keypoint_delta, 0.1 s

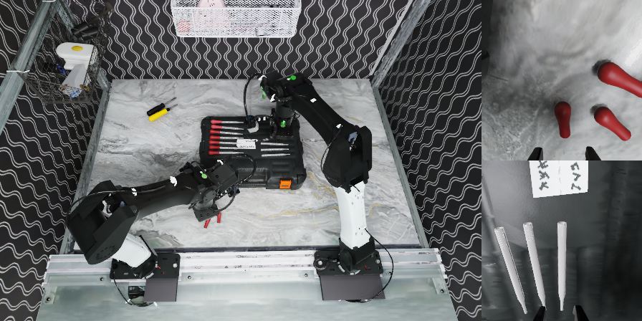R 137 817 537, -1 100 0, 5 0 100, 19. L -106 892 316, -10 99 14, 41 16 -90, 28. Camera 944, 1 88 48, 100 -2 0

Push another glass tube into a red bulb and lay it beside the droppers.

R499516505503500490503502499 L500511504504502500503500509
